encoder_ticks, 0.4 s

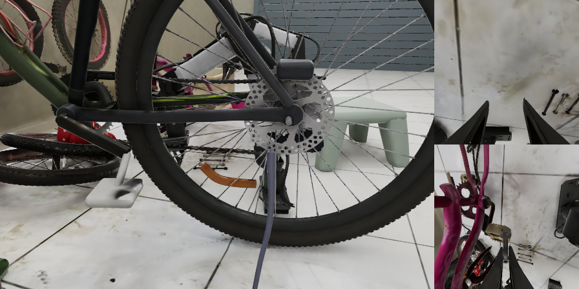R joints -6 52 71 -88 2 96, 157 -331 249, 37 -6 -93, -91 19 -37, 7. L joints -16 99 68 -61 1 -15, 284 230 74, -2 0 -100, 0 -100 0, 53. Camera 118 1237 470, 4 -95 -32, -100 -5 0
1982,2635,2851,1051,2071,3141,7,1868,3177,2822,1357,2057,1876,53

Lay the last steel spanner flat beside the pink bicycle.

2226,2662,2872,1071,2072,3187,0,1873,3180,2801,1388,2055,1879,56
